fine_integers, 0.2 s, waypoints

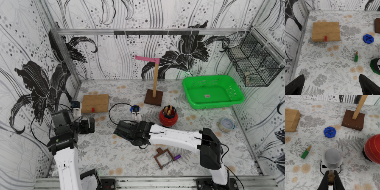R 267 96 177, 76 2 -65, 4 -100 1, 10. L 245 357 240, 74 0 -67, 0 -100 0, 91. Camera -143 68 919, 63 0 -78, -1 -100 0
26734,9619,17708,-28472,-619,-13189,990,24544,35709,24046,28715,-36,12699,9086

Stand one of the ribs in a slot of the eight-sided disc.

26656,9714,17427,-28203,-1035,-13197,0,24538,35730,24039,28726,-19,12696,9056
